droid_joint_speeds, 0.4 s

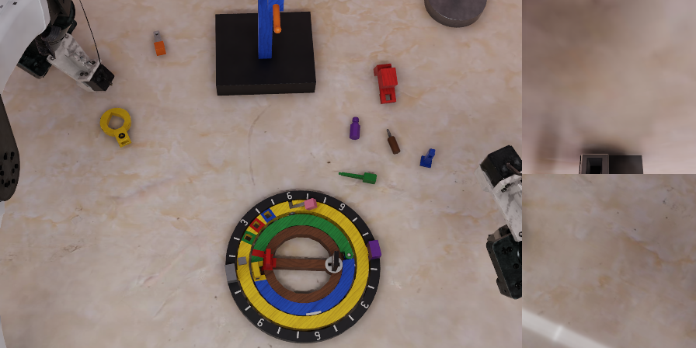R joints -2 54 41 -56 -11 -26, 204 -281 131, 38 18 -91, 43 -90 -1, 0. L joints -4 144 121 -56 -28 113, 530 350 27, 20 46 -87, -92 40 0, 29. Camera -6 -1 845, 39 0 -92, 0 -100 0

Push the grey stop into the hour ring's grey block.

[0.00, 0.00, 0.00, 0.00, 0.00, 0.00, 1.00, -0.03, -0.08, 0.15, -0.24, -0.02, -0.08, 0.80]
